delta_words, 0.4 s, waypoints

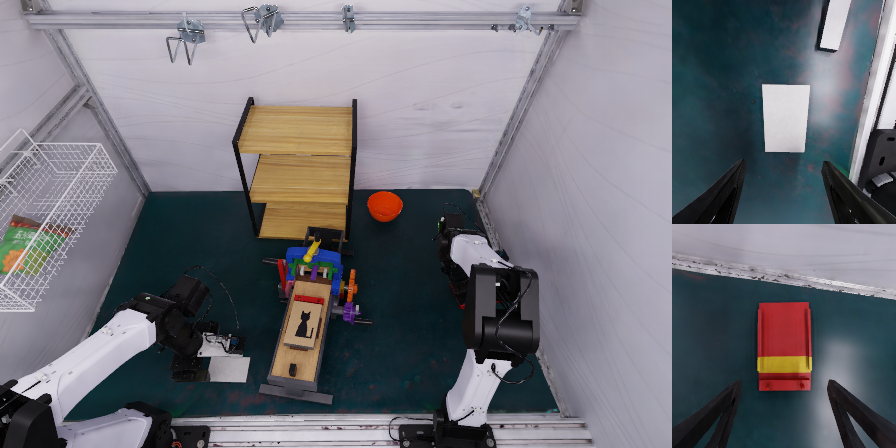R 350 814 495, 46 88 11, 18 3 -98, 91. L -290 815 296, 18 98 0, -2 1 -100, 78. Camera 873, 0 75 66, 100 0 0

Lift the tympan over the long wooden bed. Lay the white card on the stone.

R right 15 down 27 away 10 ccw 1 tipright 1 open 1 L right 6 down 29 away 5 tipaway 1 close 1
